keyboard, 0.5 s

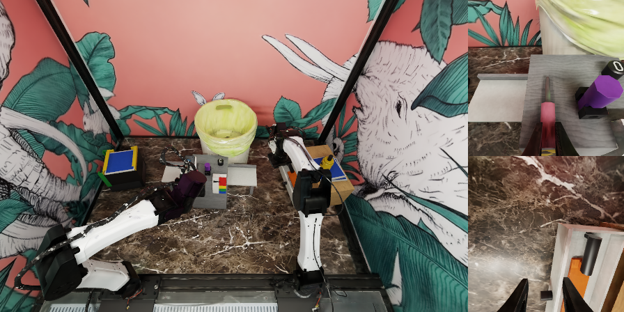R 233 801 606, 10 98 20, 95 -16 29, 36. L -131 679 452, 3 50 86, 100 0 -4, 14. Camera 904, 2 77 63, 100 -3 0

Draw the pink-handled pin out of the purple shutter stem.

R> a3 f4 s1 j1 L> x14
